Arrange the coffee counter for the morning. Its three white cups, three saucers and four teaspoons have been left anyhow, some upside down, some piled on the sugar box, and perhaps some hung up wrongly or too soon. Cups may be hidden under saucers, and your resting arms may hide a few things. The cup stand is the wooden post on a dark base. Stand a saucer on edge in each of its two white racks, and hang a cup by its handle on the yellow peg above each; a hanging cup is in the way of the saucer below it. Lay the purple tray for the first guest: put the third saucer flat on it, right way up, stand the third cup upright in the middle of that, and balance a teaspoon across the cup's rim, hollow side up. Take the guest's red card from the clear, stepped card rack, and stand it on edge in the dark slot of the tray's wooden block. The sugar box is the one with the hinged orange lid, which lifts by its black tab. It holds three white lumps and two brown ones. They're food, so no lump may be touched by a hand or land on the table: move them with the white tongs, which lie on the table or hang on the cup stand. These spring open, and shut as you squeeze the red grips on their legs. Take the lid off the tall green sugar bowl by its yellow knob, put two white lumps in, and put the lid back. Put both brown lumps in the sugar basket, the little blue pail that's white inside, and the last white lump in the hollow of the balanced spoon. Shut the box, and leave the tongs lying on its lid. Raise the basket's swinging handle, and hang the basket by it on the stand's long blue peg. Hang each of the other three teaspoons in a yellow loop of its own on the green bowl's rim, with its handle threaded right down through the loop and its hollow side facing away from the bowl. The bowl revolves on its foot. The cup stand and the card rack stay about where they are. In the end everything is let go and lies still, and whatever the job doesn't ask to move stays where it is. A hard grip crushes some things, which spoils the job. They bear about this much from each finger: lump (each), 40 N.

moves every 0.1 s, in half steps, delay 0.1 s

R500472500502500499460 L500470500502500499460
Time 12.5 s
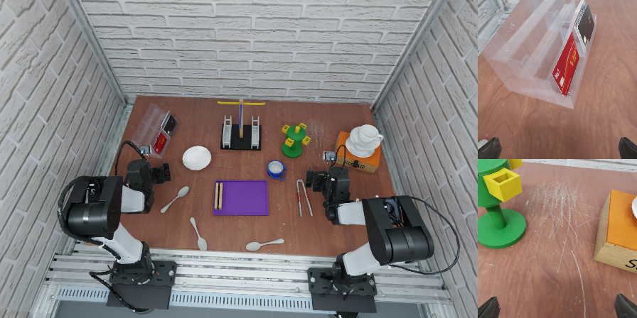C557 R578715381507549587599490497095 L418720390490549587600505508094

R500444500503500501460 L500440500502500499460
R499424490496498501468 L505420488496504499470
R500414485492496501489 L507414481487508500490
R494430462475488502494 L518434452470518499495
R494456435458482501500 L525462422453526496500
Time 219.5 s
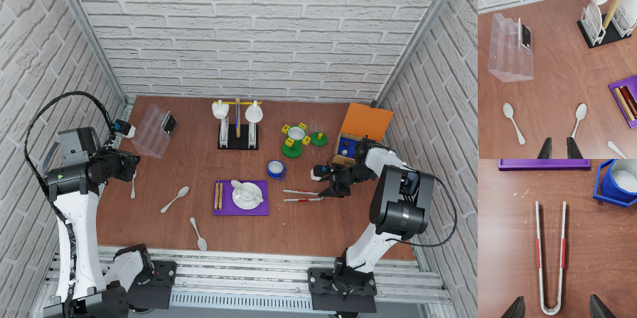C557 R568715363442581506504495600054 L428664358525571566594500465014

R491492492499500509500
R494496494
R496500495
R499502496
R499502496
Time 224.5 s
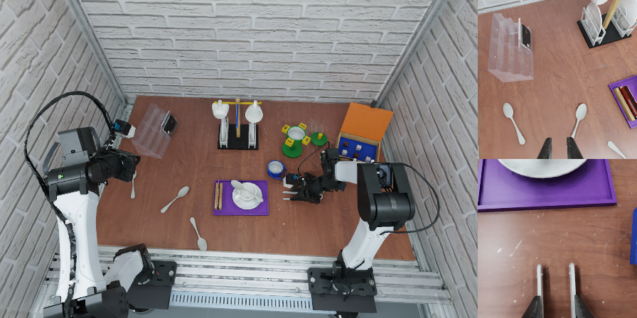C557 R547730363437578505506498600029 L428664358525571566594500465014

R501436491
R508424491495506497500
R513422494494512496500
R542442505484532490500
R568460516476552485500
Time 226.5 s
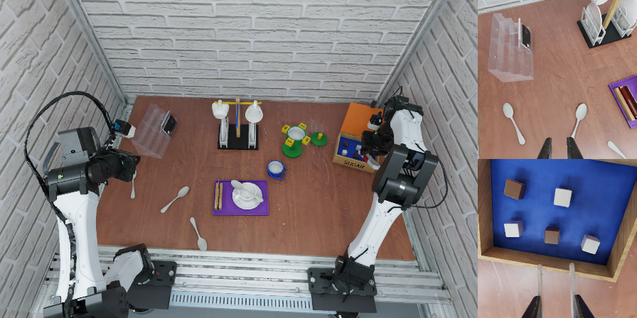C557 R618709392496600508598506480029 L428664358525571566594500465014

R541528497491524490500
R524526484491516492500
R520516485496512493500
R522510491498510492500
R520508491498508492500
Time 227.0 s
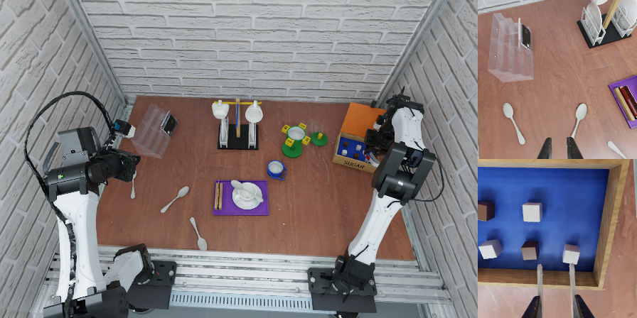C557 R622711393498600504595503470029 L428664358525571566594500465014

R521504493499508492500
R521504493499506492500
R519502494499506492500
R513496496500504494500
R508494499
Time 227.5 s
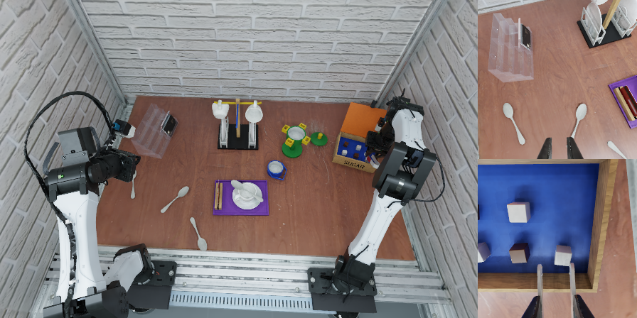C557 R624713392500600503594500467029 L428664358525571566594500465014

R502494499
R500494500
R498494501
R498492501
R498492501
R498492501
R498492501
R498492501
R498492501
R498494501
R497494499500502500500
R497496499500506500500
R497502497499510498500
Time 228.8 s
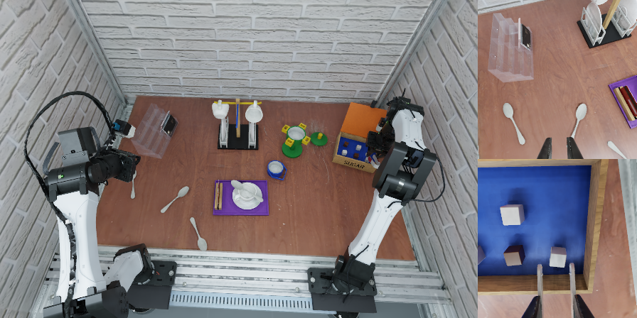C557 R625713392502600503594499466029 L428664358525571566594500465014

R497506497499512498500
R497512497499514496500
R498516501501514496500
R501512502501510496500
R501508504501506497500
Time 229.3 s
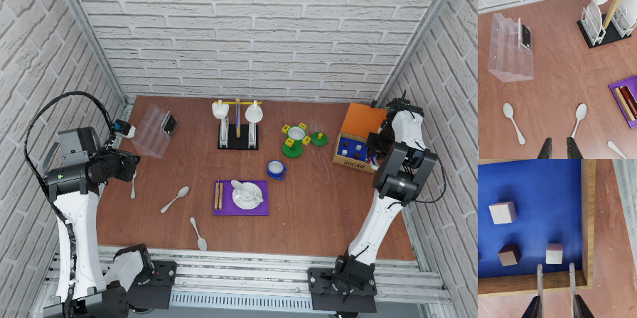C557 R625714390503600501591498458029 L428664358525571566594500465014

R501504508
R500504506
R500502506
R500504506
R499504504
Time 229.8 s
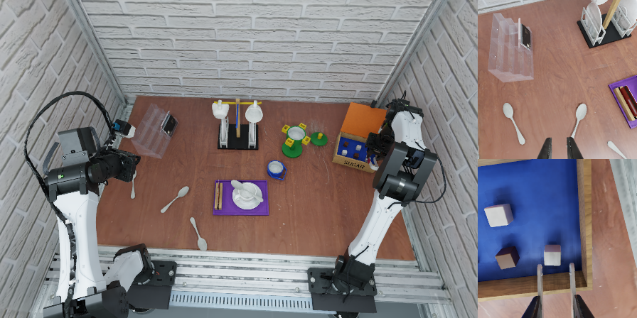C557 R625714390503600502590498457029 L428664358525571566594500465014

R499504504
R497504503
R496504501
R497504499
R499504498
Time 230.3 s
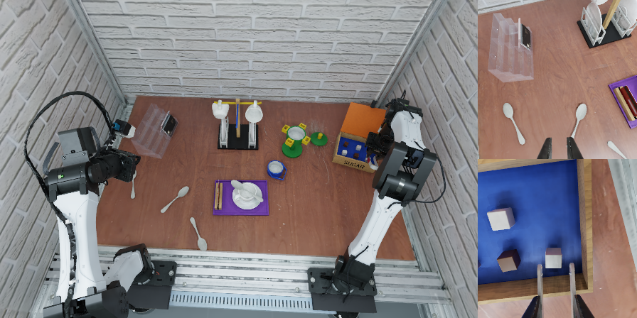C557 R625714391504600503590498457029 L428664358525571566594500465014

R499504498
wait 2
R499510498
R499518498
R500522500
R501522502
R504518505
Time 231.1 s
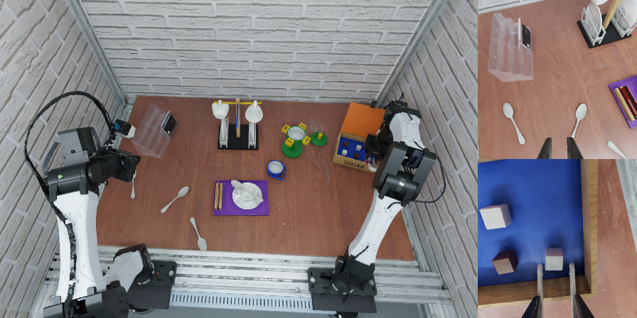C557 R625717390504600501590497457029 L428664358525571566594500465014

R501520504
R501514504
R501510504
R501508502
R501506502
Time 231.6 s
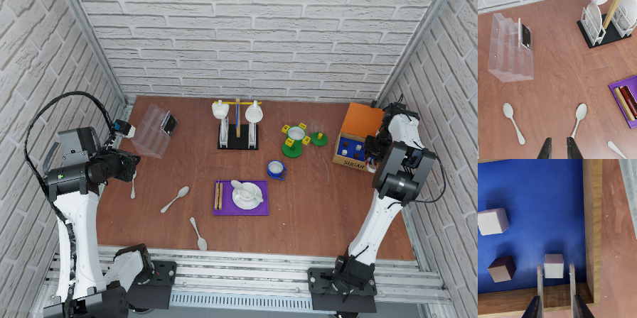C557 R625718391504600502590497457029 L428664358525571566594500465014

R501506502
R500506500
R500506500
R500506500
R500506500500500500488
R500506500500500500488
R500506500498500501493
R499506498498500501495
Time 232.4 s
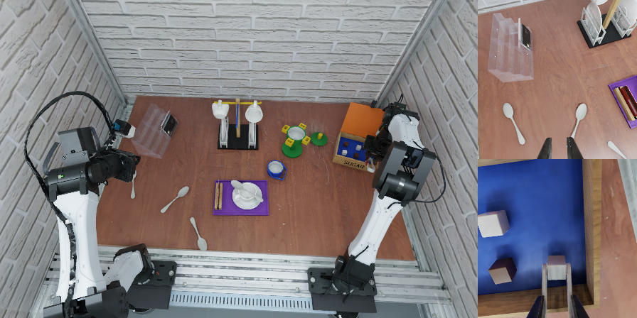C557 R625718391504600503590497457023 L428664358525571566594500465014

R499506498498500501495
R499506498498500501495
R499496498498500501505
R499486498
R499474498
R499460498
R500450500
R500448500
R499462496
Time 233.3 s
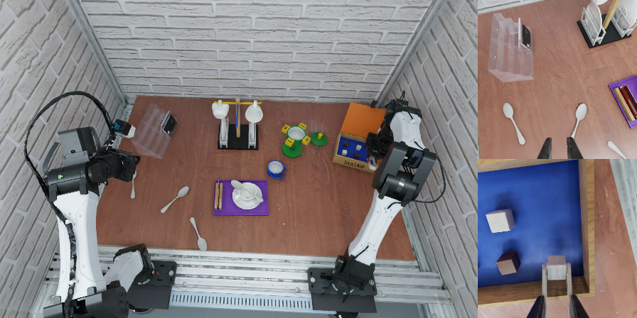C557 R625714391504600503590497457023 L428664358525571566594500465014

R498474494
R498486494
R499488496
R500486500
R500486500
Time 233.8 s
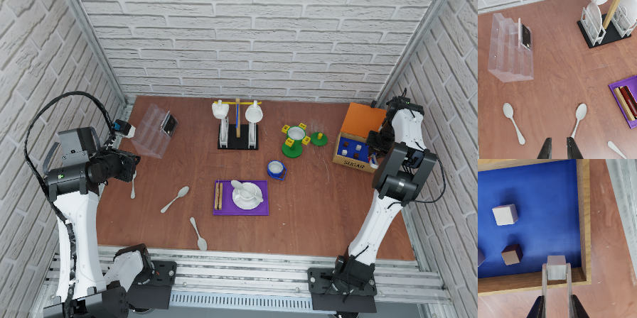C557 R625712391504600502590497457023 L428664358525571566594500465014

R503488501
R502494499
hold
hold
hold
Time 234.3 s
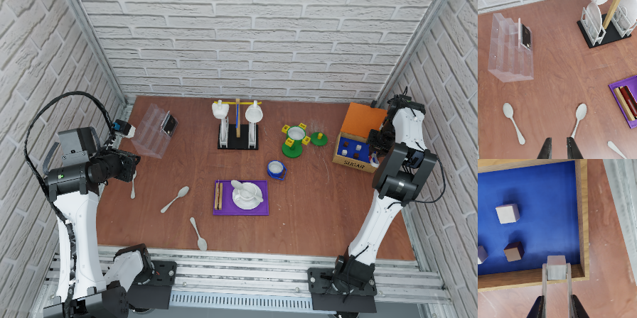C557 R625710391504600502590497457023 L428664358525571566594500465014

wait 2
R473492509504492499500
R446482515506484498500
R402466527510472499500
R367448532514464498500
R354430535518460498500
R351418533523458499500
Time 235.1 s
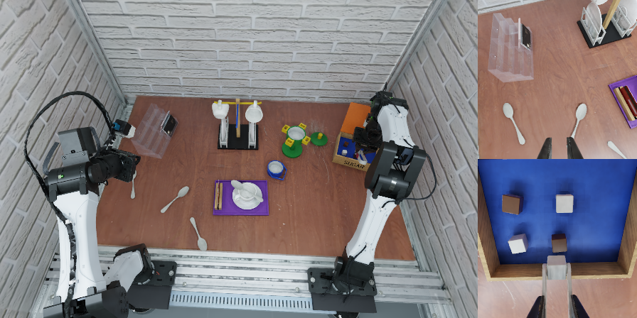C557 R610709395504600503595497470023 L428664358525571566594500465014

R356422530521460500500
R360426528519460500500
R359424531519460500500
R359420531519460500500
R371430529517462501500
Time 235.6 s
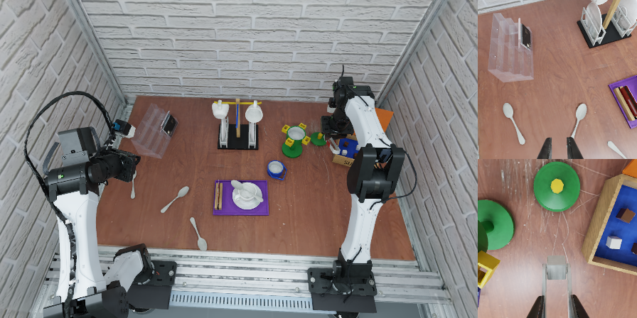C557 R580696403502599515600498497023 L428664358525571566594500465014

R385450527513466500500
R409482523506472500500
R426500519504478499500
R456520512502486499500
R475532508502492499500
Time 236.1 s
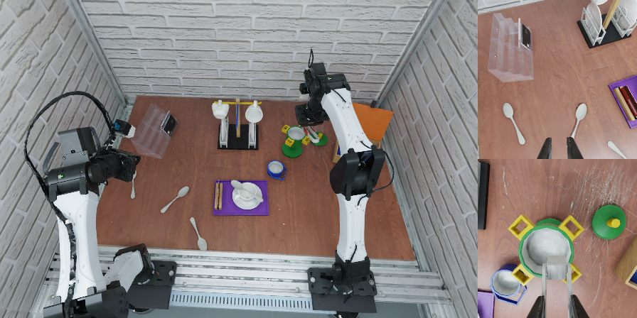C557 R559687410498597524599498517023 L428664358525571566594500465014

R490526507
R494514508
R494492513511496501500
R494490513509496501500
R494490508509496501500
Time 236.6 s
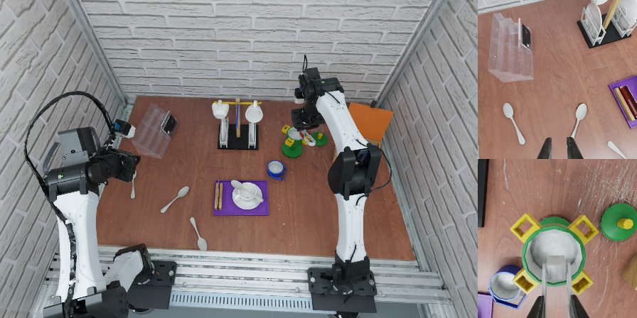C557 R557692410498598522598498518023 L428664358525571566594500465014

R494488508509496501500
R496488506507498502500
R497482503507498502500
R496480501507498502500
R497482499
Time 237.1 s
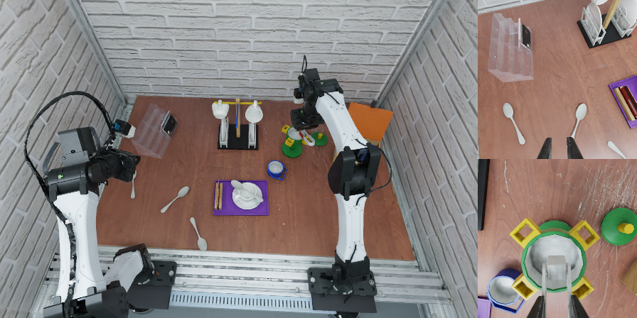C557 R557693411498597524598497519023 L428664358525571566594500465014

R497490499
hold
R499506498
R499508498
R499506498
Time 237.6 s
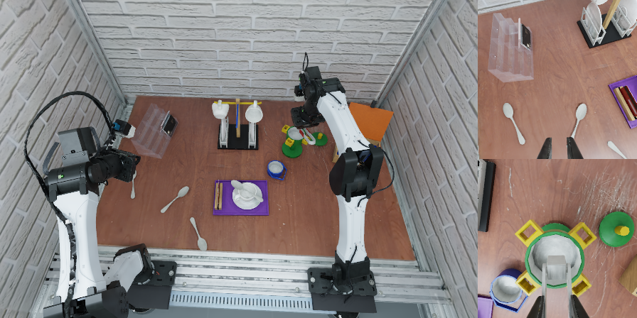C557 R557690411498596526598497520023 L428664358525571566594500465014

R498504501
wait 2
R497520503
R497534503
R497534503
R497526505
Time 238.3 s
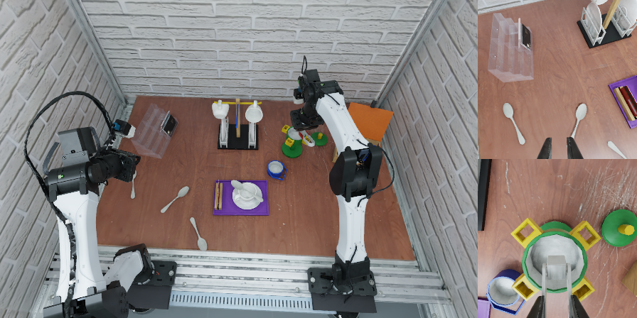C557 R557695410498597524598497520023 L428664358525571566594500465014

R495512510
R496512508
R497510505
R497504505
R497502503
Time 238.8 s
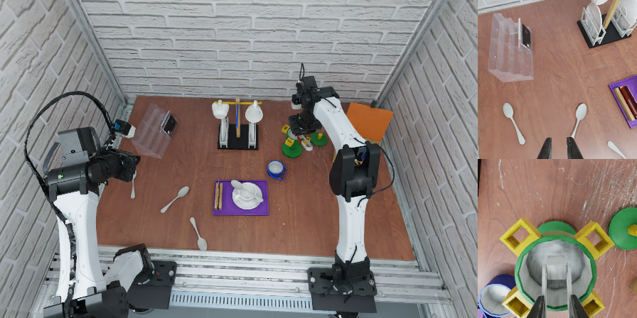C557 R556701411498597523598497520023 L428664358525571566594500465014

R497500503
R499500503
R499496503
R499492503
R499488503
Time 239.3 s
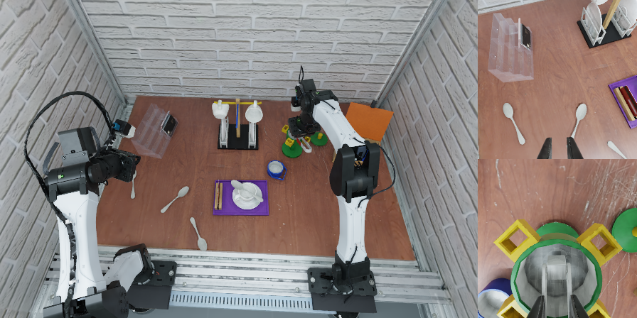C557 R556703411498597524598497520023 L428664358525571566594500465014

R500488500
R500488500
R500490500
R500490500
R500494500
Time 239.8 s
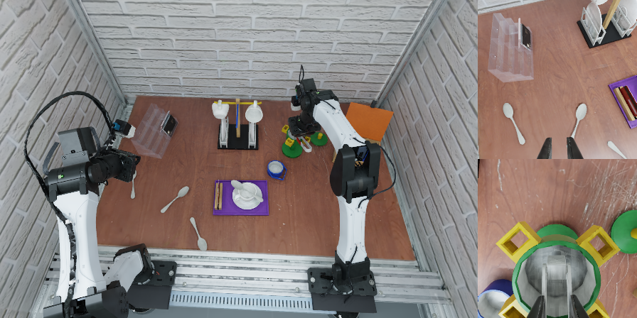C557 R556702411498597525598497520023 L428664358525571566594500465014

R499498498498500501514
R499502498498500501505
hold
R502502499497500499495
hold
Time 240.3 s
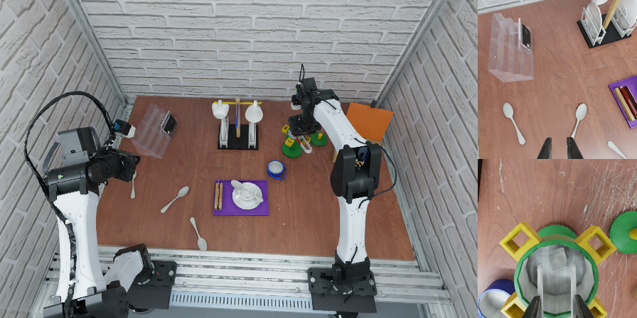C557 R556702411498597526598497520029 L428664358525571566594500465014

hold
hold
hold
hold
R501506502
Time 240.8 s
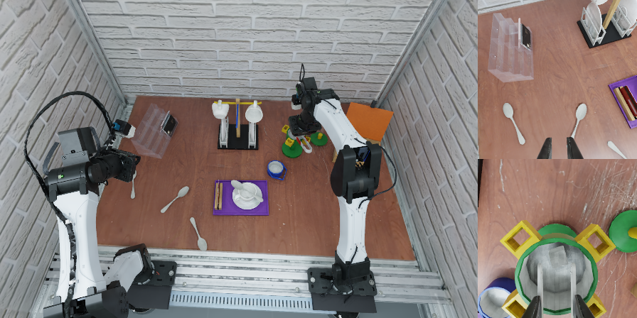C557 R556701411498597525598497520029 L428664358525571566594500465014

R500510500
R500510500
R500510500
R500510500
R500510500
R500510500
R500508500
R500504500
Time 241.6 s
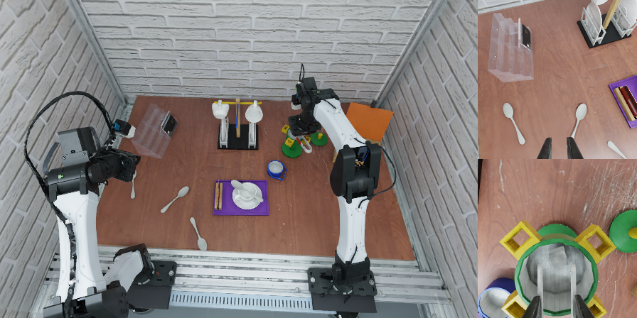C557 R556701411498597525598497520029 L428664358525571566594500465014

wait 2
R500490500
R500478500
R500460494498500501500
R502448487496500499500
R504440486
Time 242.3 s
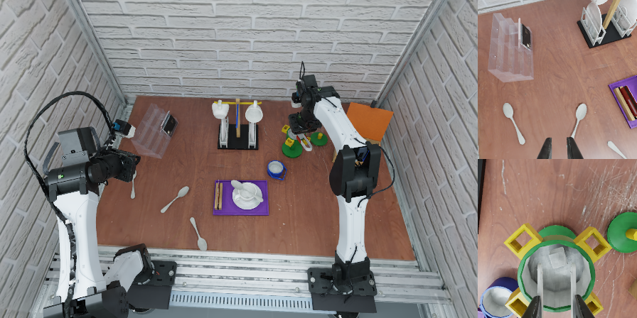C557 R556698412498597525598497520029 L428664358525571566594500465014

R506440486494500500500
R532468481489506499500
R558496471485514499500
R591522462479520499500
R620532461477528499500
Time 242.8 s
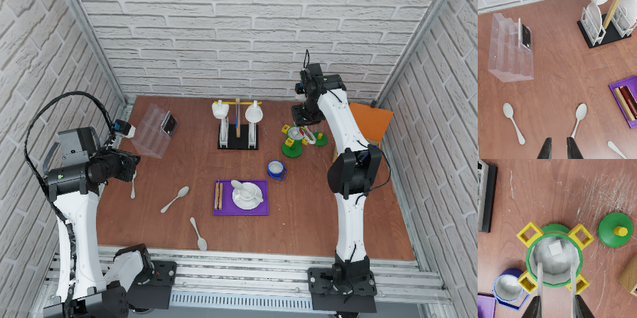C557 R557689412497597525598498519029 L428664358525571566594500465014

R643536456475532500500
R650532452475534500500
R651530447475536500500
R650534445473536500500
R638544447471532501500
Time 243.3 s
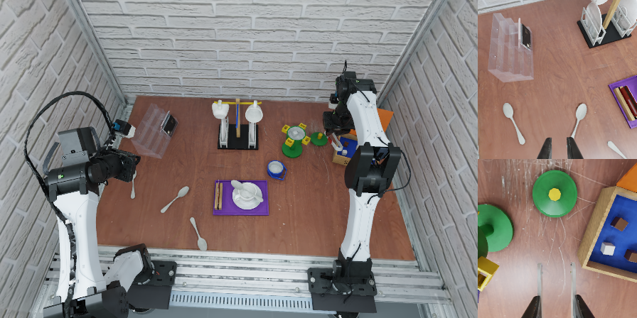C557 R588697405502599510600499494029 L428664358525571566594500465014

R631554449469530502500
R610550463475524502500
R593540470484522501500
R560536477489512499500
R534540483491506499500
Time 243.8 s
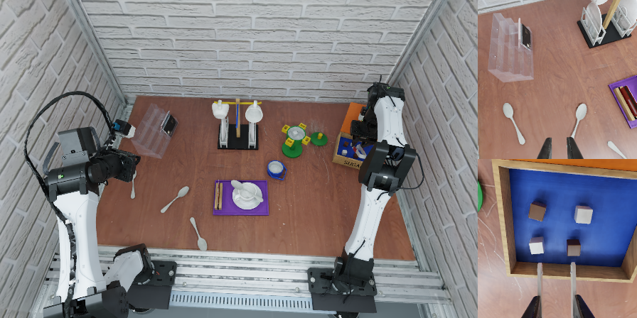C557 R612707399501600497597498474029 L428664358525571566594500465014

R515530487493502498500
R508524487493500498500
R507514489
R506510487
R506510486493500498500
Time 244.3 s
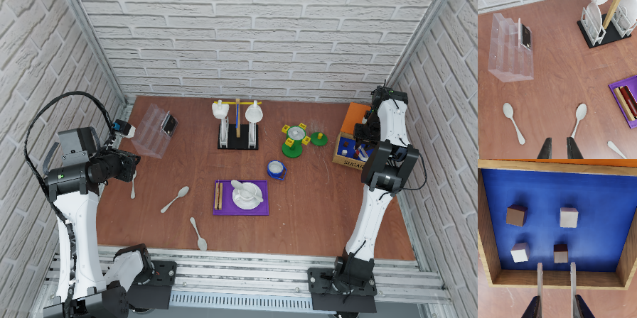C557 R614710398500600496596498472029 L428664358525571566594500465014

R506510486493500498500
R506508487
R505504490
R502502493
R501500496
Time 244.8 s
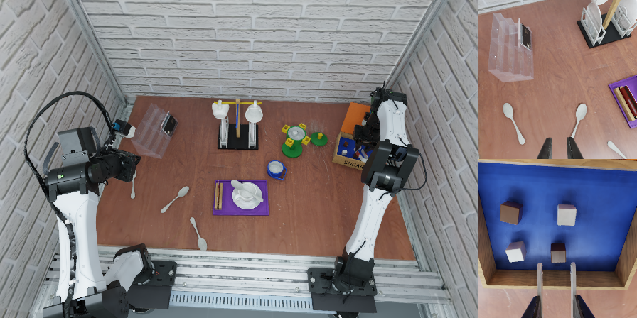C557 R615712397501600494596497473029 L428664358525571566594500465014

hold
hold
hold
R501496502
hold
R501496502
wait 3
R500490494499482498500
R499484484497462497500
R498474469492430494500
R496464455489404491500
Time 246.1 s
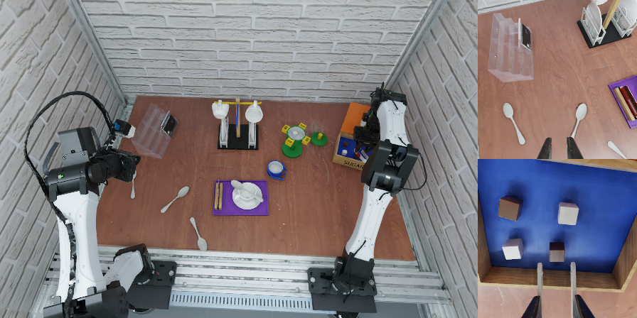C557 R615712396502600492598496482029 L428664358525571566594500465014

R497448453488386489500
R499436456489376487500
R501444477490382489500
R503460489488392489500
R512478511486392490500
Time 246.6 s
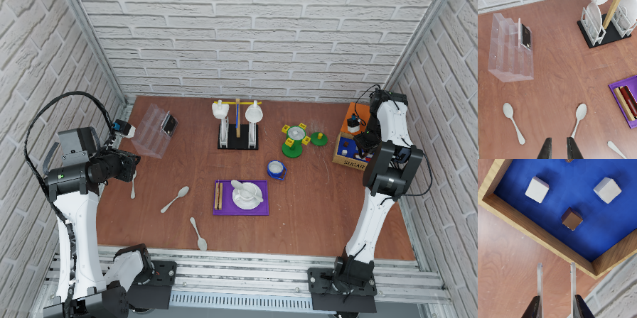C557 R615707391513599489589493545029 L428664358525571566594500465014

R517484528484388490500
R520488544488394489500
R520502550486402490500
R515520541486422490500
R513524542491438490500
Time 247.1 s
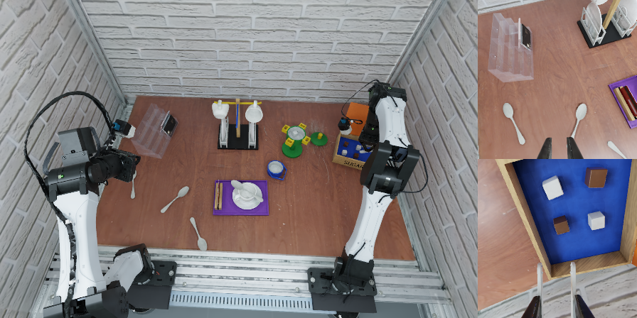C557 R617703398523597495551492586029 L428664358525571566594500465014

R508534525492458494500
R502542514492474496500
R498536507495484497500
R496532499493492498500
R496520499495494497500
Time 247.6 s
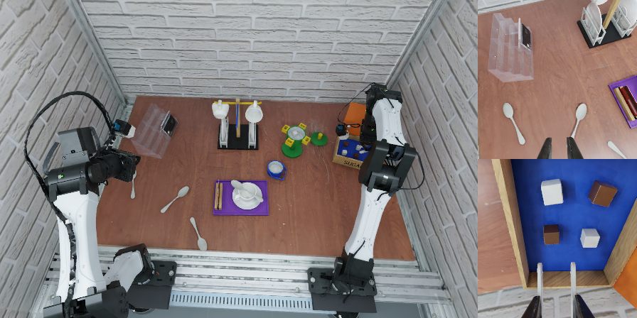C557 R619709402526597498528495596029 L428664358525571566594500465014

R496514499
R495514497
R494514496
R494514496
R497512497
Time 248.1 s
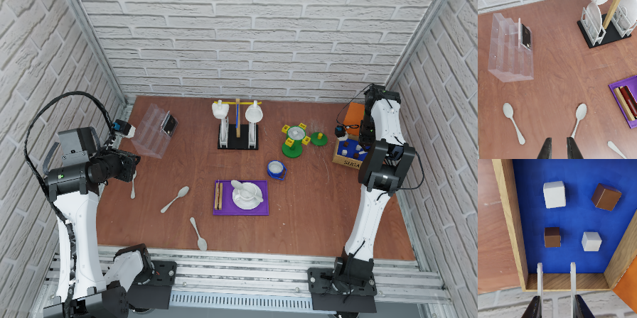C557 R618710402527596497526496597029 L428664358525571566594500465014

R499506498
R501504497
hold
hold
hold
